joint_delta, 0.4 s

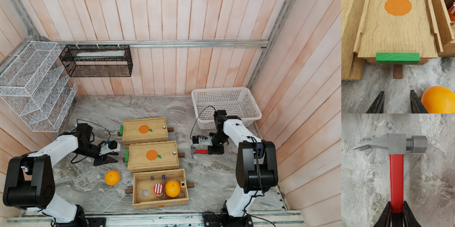R joints 1 99 69 -59 -11 -82, 304 -268 63, -1 20 -98, 99 -12 -3, 17. L joints 1 91 54 -49 45 86, 271 189 80, 4 -71 -71, -100 -7 1, 33. Camera -119 -62 882, 63 -1 -77, -2 -100 0

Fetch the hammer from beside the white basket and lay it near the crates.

R489487464532438442483 L500500500500500500501
